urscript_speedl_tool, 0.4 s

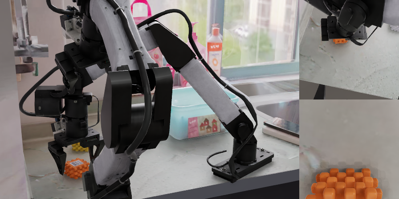R -189 531 1101, -3 100 5, 77 -1 64, 91. L -130 254 954, -20 79 58, 80 -20 56, 92. Camera 558, 0 30 95, 100 0 0

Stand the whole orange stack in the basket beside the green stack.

speedl(in_tool([0.003, -0.004, 0.007, 0.01, 0.00, 0.00]), a=5) # right
rq_move(66) # right
speedl(in_tool([0.000, 0.000, 0.000, 0.00, 0.00, 0.00]), a=5) # left
rq_move(0) # left
